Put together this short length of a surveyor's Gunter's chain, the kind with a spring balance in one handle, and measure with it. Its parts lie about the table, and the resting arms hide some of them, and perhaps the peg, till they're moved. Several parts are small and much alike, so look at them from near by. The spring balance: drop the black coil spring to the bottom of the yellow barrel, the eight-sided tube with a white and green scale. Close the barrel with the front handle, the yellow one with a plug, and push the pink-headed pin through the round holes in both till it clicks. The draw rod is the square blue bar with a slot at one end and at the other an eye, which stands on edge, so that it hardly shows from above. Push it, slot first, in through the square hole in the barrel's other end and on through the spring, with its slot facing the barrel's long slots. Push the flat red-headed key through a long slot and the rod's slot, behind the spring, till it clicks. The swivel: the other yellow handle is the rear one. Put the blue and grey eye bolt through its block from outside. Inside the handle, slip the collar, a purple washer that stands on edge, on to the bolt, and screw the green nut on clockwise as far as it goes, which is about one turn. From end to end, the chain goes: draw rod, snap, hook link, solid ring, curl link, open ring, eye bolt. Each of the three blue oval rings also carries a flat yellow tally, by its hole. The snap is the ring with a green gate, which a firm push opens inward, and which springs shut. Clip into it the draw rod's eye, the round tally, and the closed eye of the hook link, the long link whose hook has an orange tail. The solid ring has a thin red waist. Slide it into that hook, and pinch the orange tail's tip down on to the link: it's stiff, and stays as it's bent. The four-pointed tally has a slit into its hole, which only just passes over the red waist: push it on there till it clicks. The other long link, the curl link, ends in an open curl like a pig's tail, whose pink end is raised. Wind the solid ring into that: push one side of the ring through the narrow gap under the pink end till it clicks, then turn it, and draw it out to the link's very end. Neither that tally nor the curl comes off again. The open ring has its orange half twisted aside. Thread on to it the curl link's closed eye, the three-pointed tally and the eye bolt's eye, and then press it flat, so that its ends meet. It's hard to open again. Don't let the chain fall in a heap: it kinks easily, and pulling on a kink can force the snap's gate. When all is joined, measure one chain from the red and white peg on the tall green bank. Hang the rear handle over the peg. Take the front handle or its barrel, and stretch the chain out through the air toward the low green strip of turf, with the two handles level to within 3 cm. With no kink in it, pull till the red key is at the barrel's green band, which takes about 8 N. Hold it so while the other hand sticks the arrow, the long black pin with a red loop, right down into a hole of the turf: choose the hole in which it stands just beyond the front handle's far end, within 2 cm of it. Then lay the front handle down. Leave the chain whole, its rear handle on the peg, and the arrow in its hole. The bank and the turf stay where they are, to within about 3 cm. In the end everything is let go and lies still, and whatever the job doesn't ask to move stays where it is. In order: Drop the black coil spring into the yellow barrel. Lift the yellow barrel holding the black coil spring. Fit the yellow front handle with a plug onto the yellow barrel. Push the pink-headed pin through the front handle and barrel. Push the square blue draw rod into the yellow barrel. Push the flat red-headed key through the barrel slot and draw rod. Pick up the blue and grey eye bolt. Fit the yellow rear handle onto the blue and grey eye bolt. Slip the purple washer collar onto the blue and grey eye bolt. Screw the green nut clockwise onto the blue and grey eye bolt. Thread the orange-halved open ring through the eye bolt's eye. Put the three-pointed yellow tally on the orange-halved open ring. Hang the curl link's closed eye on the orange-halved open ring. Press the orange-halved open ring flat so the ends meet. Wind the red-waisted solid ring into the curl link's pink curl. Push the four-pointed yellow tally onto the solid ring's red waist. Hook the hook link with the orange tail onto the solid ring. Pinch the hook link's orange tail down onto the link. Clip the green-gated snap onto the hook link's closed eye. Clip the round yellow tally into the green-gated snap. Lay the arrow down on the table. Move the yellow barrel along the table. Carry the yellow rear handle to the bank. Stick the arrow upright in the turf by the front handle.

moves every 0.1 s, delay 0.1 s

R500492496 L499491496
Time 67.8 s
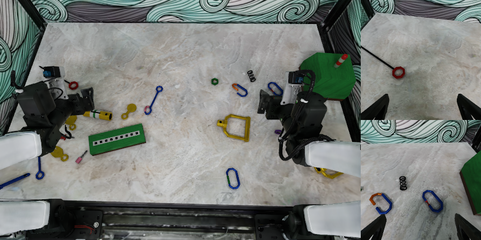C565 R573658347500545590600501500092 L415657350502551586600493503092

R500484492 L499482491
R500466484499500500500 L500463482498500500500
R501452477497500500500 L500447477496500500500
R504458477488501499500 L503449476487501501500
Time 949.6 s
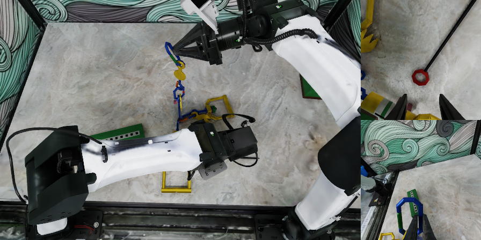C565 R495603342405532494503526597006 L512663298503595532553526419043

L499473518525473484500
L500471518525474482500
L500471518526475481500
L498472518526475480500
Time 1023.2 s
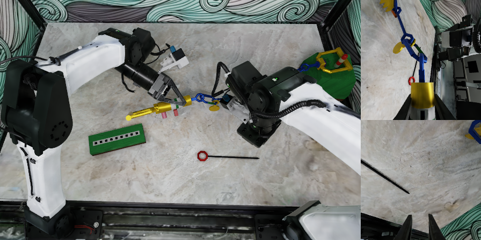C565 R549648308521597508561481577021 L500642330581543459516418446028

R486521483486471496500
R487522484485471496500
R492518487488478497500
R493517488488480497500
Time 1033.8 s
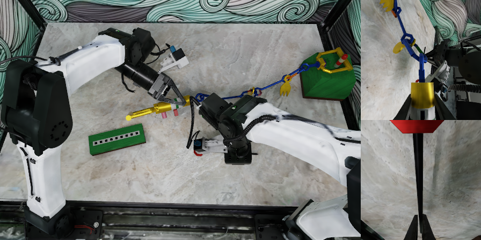C565 R536662300516599503509496600005 L500642330581543459516418445028

R462470497511513518497 L494504498497500499490
R456474499512514520497 L493506497496500499490
R452475503513514522497 L492507495495500499490
R449477506515515524497 L493508494494500498490
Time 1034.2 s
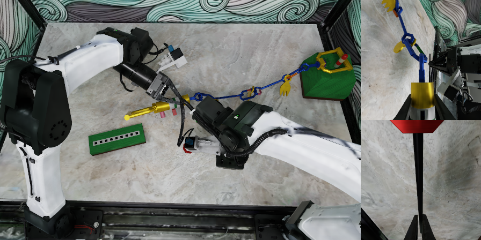C565 R528658298505599509518490598005 L499642330581543460515418445028

R448478507515515525497 L493509493493500498490
R447479507515515525497 L493509493492500499490
R449482506515516525497 L493510493492500499490
R449483507515516525497 L494511493492500499490
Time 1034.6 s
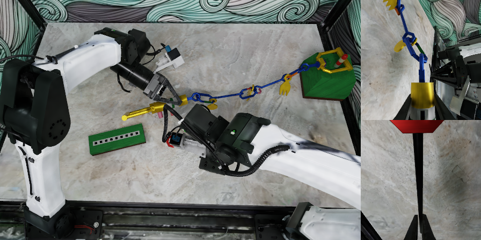C565 R514655297489597521531483594005 L497642330582541459514417445028

R449482508516516525497 L494512493492500499490
R447479511517517526497 L495513493492500500490
R446478512517517527497 L495514493491500500490
R446480513517517527497 L495514493491500500490
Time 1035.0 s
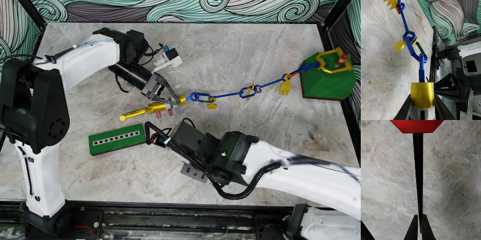C565 R502654296476591534544479587005 L496642330582540459513417445028

R447482513516517527497 L494515493491500500490
R447484513516517527497 L495515494491500501490
R447481513516517527497 L496516494491500501490
R446479513517517528497 L497516494491500501490
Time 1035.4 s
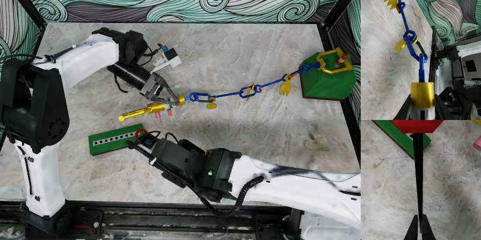C565 R488655297465580550558477578005 L496642329582539458512417446028

R446477513517518529497 L497515495491499501490
R446475514517518530497 L497514495491499501490
R446472514517517531497 L497514495491499501490
R446468516516517532497 L497514495491499501490
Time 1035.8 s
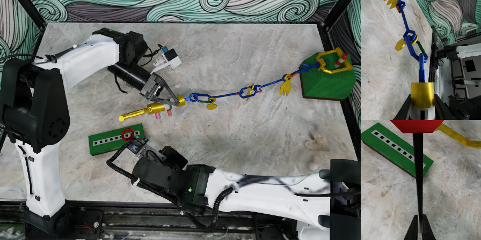C565 R478658297462569562568476569005 L496642329582539458512417446028

R445463516516516533497 L497514495491499502490
R447460516516516533497 L497514495491499502490
R451461514515515531497 L497514495491499502490
R457463513513514529497 L497514495491499502490
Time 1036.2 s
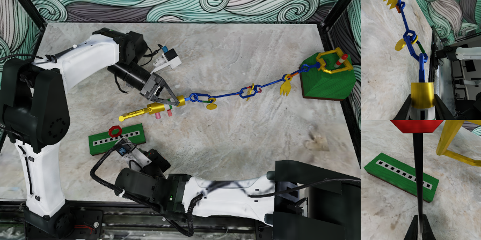C565 R466658300458553574579481559005 L496642329582539458512417446028

R462465512512512527497 L497514495491499502490
R472466510509510522497 L497513495492499502490
R475468509508509521497 L497510496494500501490
R477469508508508520497 L498504498497500500490
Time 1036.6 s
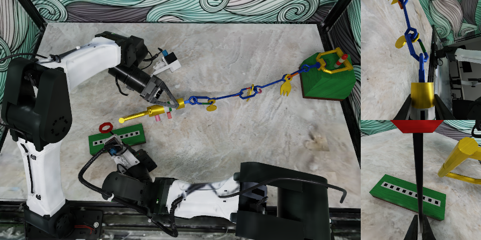C565 R459656303458542580584486552005 L495646328582538456514414451028

R478472506507507518497
R480475505506506517497
R481474504506506516497
R481474505506506516497
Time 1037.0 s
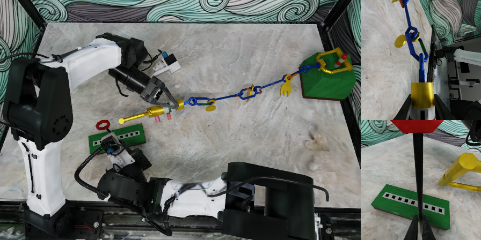C565 R455655305458535584587490548005 L495646328582537456513413452028

R482475506506506515497
R484476507506506515497
R486476507506506514497
R488476506505505513497
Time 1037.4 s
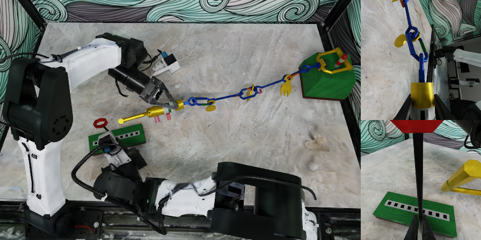C565 R453655307459532586589493545005 L495646328582537456513413452028

R490476504504504512497
R491477503504504511497
R491478503503503510497
R492478503503503509497
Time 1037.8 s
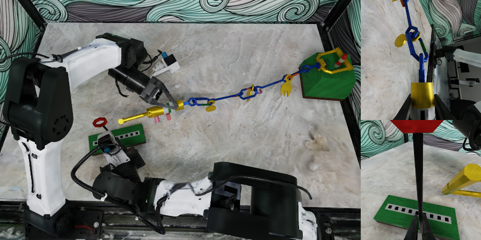C565 R452654307459530586589494545005 L495646328582536456513413452028

R492479503503503509497
R492479503503503509497
R492479503503503509497
R492479503503503509497
R492479503503503509497
R493482502503503508497
R496488501502502506497
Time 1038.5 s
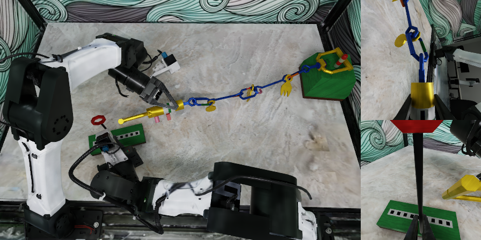C565 R451650308459526588590498543005 L495646328582536456513413452028

R498496500
hold
R499501498
R499501498
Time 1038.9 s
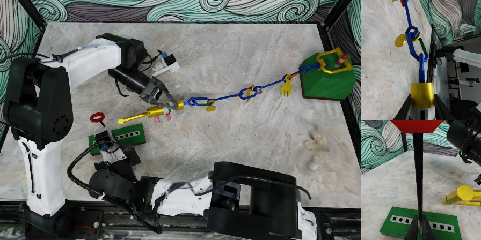C565 R450649308460524588591500542005 L495646328582536456513413452028

R499501498
R499501498
R499501498
R499501498
R499501498
R499501498
R499501498
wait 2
L498500499
L496500499
L495500498
L494500497
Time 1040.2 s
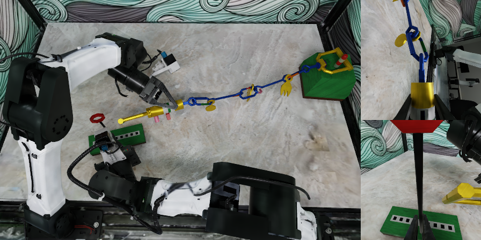C565 R450649308459524588591500542005 L494646328582536456513413452028

L494500496
L493501495
L492501494
L491501493
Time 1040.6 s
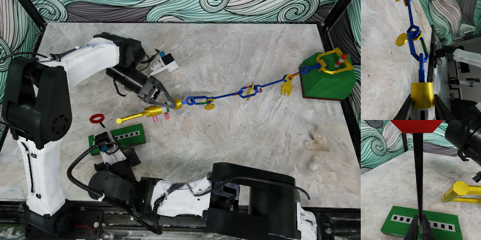C565 R450649308459524588591500542005 L493645329582536456512413451028

L491501492
L491501491
L490500491
L489499491
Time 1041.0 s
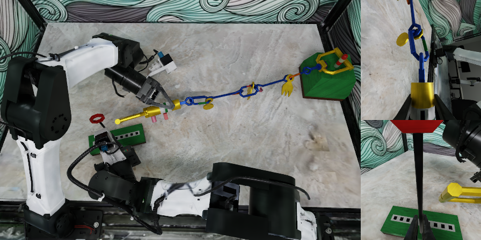C565 R450649308459524588591500542005 L492646328582536456512414451028

L490499492498500502490
L491498492498500502490
L492498492497500503490
L492498492497500503490
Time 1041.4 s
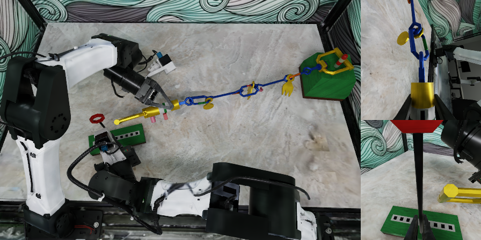C565 R450649308459524588591500542005 L492646328583536457511414450028

L492498492497500503490
L492498492498500503490
L492499492498500503490
L492499492498500503490
L492499492498500503490
L492498493498500503490
L492498493498500503490
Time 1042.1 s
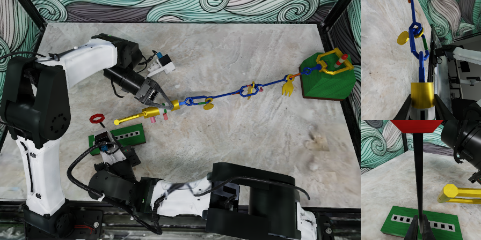C565 R450649308459524588591500542005 L492646328583535456511413451028

L492497494498500503490
L493497494
L493497494
L493497494
L493497494
L493497494
L493497494
L493497494
L493497494
L493497494
R501501503500501500497 L494497495
R502502507500503500497 L494497496
R502503510500504500497 L496497496
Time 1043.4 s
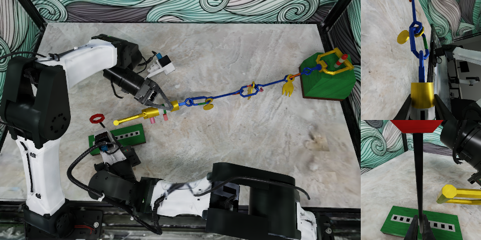C565 R450650308460524588591500542005 L492646328583535456511413452028

R502504512500505500497 L498497496
R503505513500506500497 L498497497
R505505514500507500497 L498497498
R506505514500506500497 L499497498
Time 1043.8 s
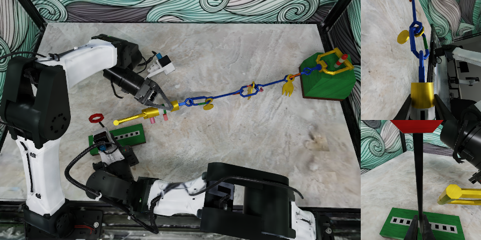C565 R449651310463523590592500538005 L492646328583535456512413452028

R507505514500505499497 L499497498
R507505513499503499497 L499497498
R505504511 L498497498
R505503510 L499497498
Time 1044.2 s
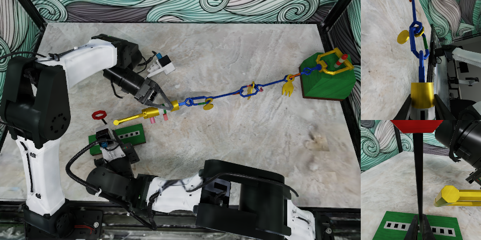C565 R450651312465523591593500536005 L492646328583535456512413453028

R504504510 L499498498
R503504508 L498498498
R503504507 L498498498
R502504505 L498498498
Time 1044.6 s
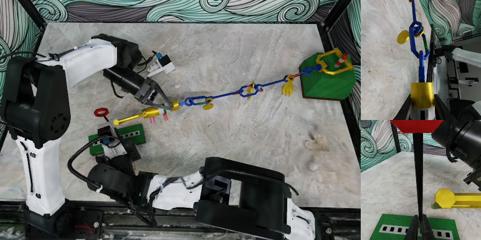C565 R451652313466523591594500535005 L492646328583535456512413453028

R501503504 L499498498
R501503504 L499498498
R501503504 L499499498
R501503504 L498499498
R501503504 L499499498
R501503504 L499499498
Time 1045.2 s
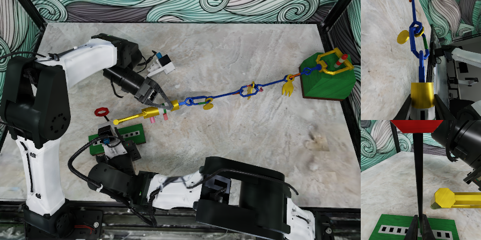C565 R451652314466523591594500535005 L492646328583535456512413453028

R501503502 L499499498
R501502500 L499499498
L499499498
L499499498
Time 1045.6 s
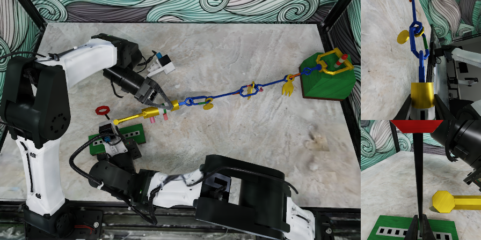C565 R452652314466523591594500535005 L491646328582535456513412454028

L499499498
L499499498
L499499498
L499499498
L499499498
L499499498
L499499498
R501502500 L497499499
R501503501499501499497 L495499499
R501503502498501499497 L494499499
R500504501497500498497 L494500499
R500503501497500498497 L494501499
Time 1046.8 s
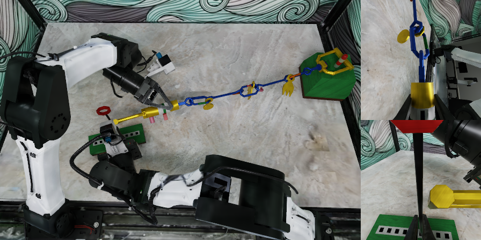C565 R452653314466525591594500535005 L491645327582535455513412454028

L494501500
R499498502 L495501500
R499497502 L494501500
R498497502 L494501500
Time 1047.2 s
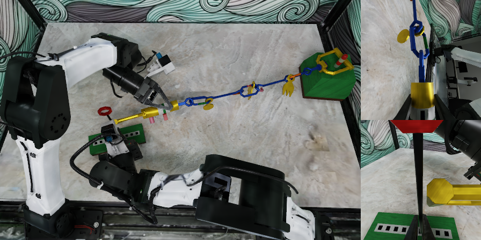C565 R452654314467526591594501534005 L491645327582535455513412454028

R498497501 L495501500
R499497501 L495501500
R499496501 L494501500
R499496501 L495501500
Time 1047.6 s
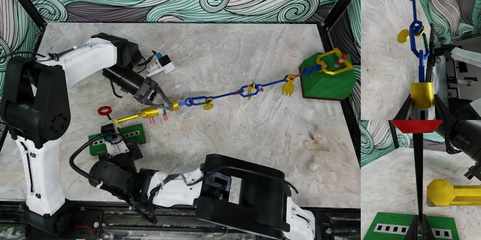C565 R452654315467527590594500534005 L491645327582535455513412454028

R499496501 L495501500
R499496501 L494501500
R499496501 L494501500
R499496501 L495501500
R499496501 L495501500
R499496500 L495501500
R500496500 L495501500
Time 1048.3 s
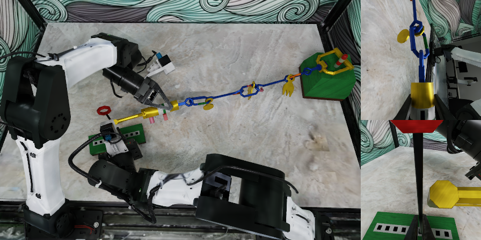C565 R452654315467528590594499535005 L491645327582535455513412454028

R500496500 L495501500
R500496500 L495501500
R500498500 L495501501
R499499500 L495501501
R499501500 L497502500
R499503500 L498502499
R499504500 L498502499
R499506500 L498502499
R499508500 L498502499
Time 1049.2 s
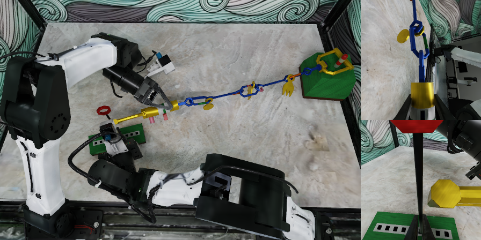C565 R452655315467528590594499535005 L491645327582535455513412454028

R499509500 L498502499
R499511500 L498502499
R499512500 L498502499
R499513500 L498502499
R500514500 L498502499
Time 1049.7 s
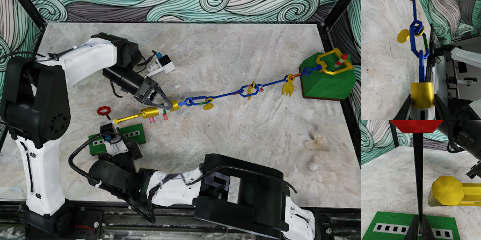C565 R452655315467527590594500535005 L491645327582535455513412454028

R500514500 L498502499
R500515499 L498502499
R500515499 L498502499
R500515499 L498502499
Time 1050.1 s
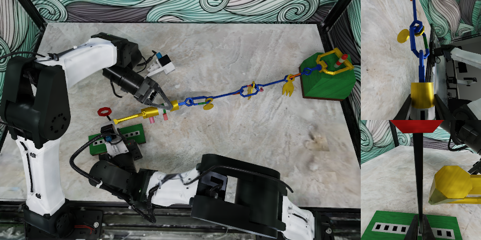C565 R451657315467528590594500535005 L491645327582535455513412454028

R501512499 L498502499
R501510499 L498502499
R501508499 L498502499
R501508499 L498502499
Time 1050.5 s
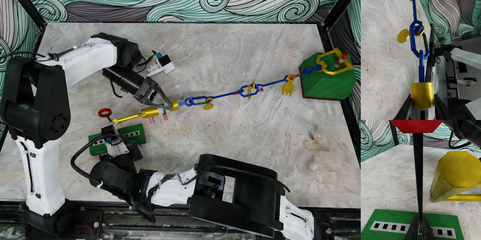C565 R451658315467528590594500535005 L491645327582535455513412454028

R501508499 L498502499
R501508499 L498502499
R501508499 L498502499
R501508499 L498502499
R501507499 L498502499
R501505500 L498502499
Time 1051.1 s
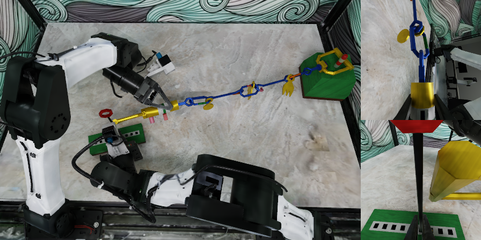C565 R451659315467526591594501534005 L491645327582535455513412454028

R502505499 L498502499
R502505499 L498502499
R501505499 L498502499
R501505499 L498502499
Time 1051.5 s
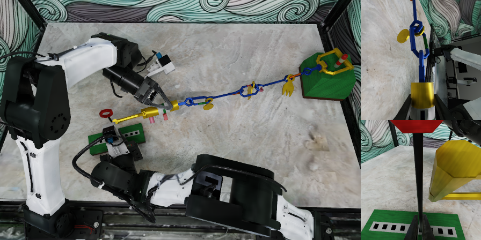C565 R451659315467526591594501534005 L491645327582535455513412454028

R501505499 L498502499
R501505499 L498502499
R501505499 L498502499
R501505499 L498502499
R501505499 L498502499
R501505499 L497503500
R501506499500499499497 L496503501
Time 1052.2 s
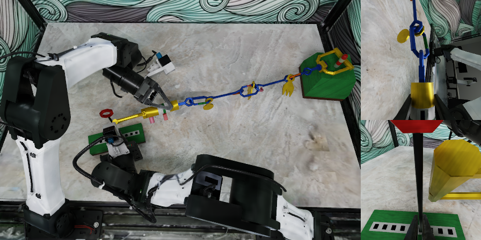C565 R451659315467526591594502534005 L491645327582535455513412454028

R500507499 L495503500
R500508499 L495503500
R500508499501499498497 L495503500
R500509499 L495503500
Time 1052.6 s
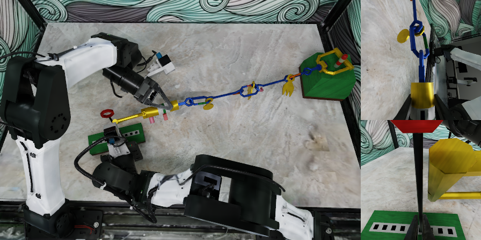C565 R451659315467524591594503534005 L491645327582535455513412454028

R500509499500498497497 L495503500
R500509499499498497497 L495503500
R500509499499498496497 L495503500
R500509499499499496497 L495503500
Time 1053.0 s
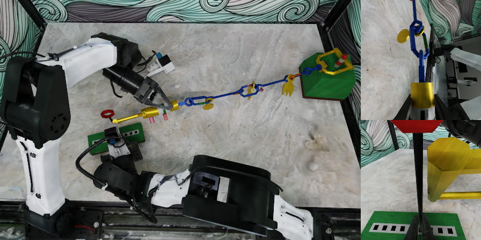C565 R451659315467523591594503533005 L491645327582535455513412454028

R500509498499498496497 L495503500
R500509498499498496497 L495503500
R501509499499499496497 L495503500
R501509499499499496497 L495503500
R501509499499499496497 L495503500
R500509499499498496497 L495503500
R500509499499498496497 L495503500
R500509498499498496497 L495503500
R501509498499499496497 L495503500
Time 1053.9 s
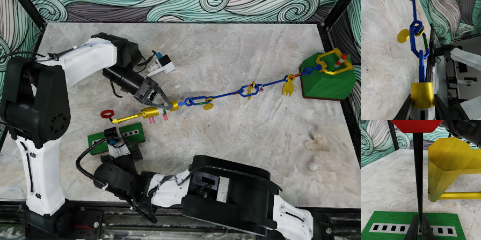C565 R451659315467523592594503534005 L491645327582535455513412454028

R501509498498499496497 L495503500
R501509499498499496497 L495503500
R501503500499499498514 L495503500
R501498501500500500508 L495503500
R502497494500500500505 L495503500
R502493489 L495503500
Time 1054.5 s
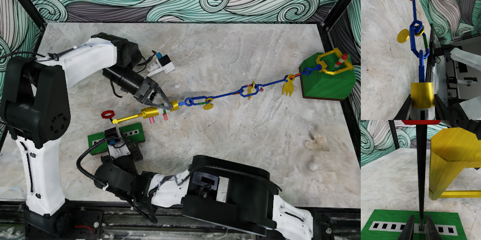C565 R451660315466523591594502534012 L491645327582535455513412454028

R505490485 L495503501
R507486481 L495503500
R510481476 L495503500
R512473475501501503500 L495503500
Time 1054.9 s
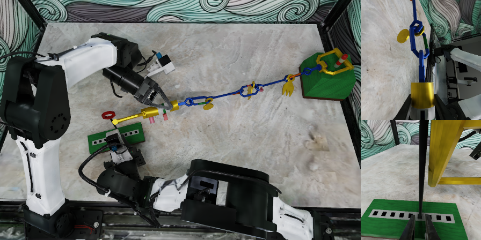C565 R454664310466526590593499536012 L491645327582535455513412454028

R517463475501497505500 L495503500
R520458476501494507500 L495503500
R523459480501491507500 L495503500
R518462484501490508500 L495503500
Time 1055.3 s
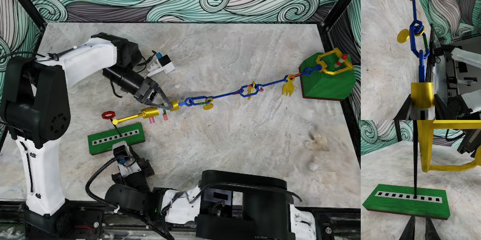C565 R461661302462527588591498540012 L491645327582535455513412454028

R510466487501490508500 L495503500
R506468491502491508500 L495503501
R504469493502492508500 L495503500
R505470495502493507500 L495503500
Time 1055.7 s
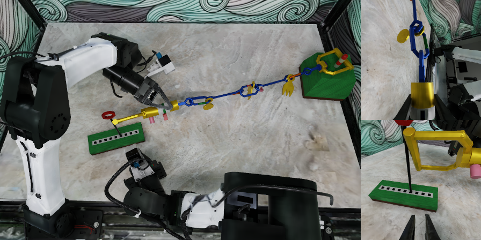C565 R467658299454527585588499548012 L491645327582535455513412454028

R504470497501495507500 L495503500
R500471499501496507500 L495503500
R500473499501497507500 L495503500
R502475499501496506500 L495503500
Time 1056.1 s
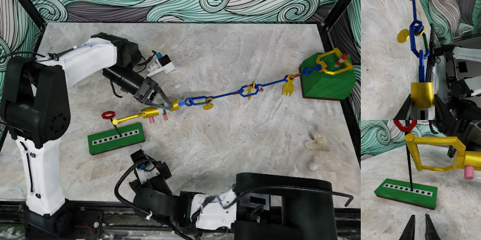C565 R468656298450526582585500552012 L491645327582535455513412454028

R505476499502496506500 L495503500
R506474500502496506500 L495503500
R502474501502498506500 L495503500
R499474502501499507500 L495503500
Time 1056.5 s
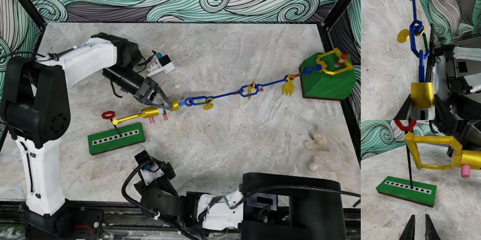C565 R471656297447527580583500555012 L491645327582535455513412454028

R497475502501499507500 L495503500
R497476502501500506500 L495503500
R498477502502500506500 L495503500
R498477502502500506500 L495503500
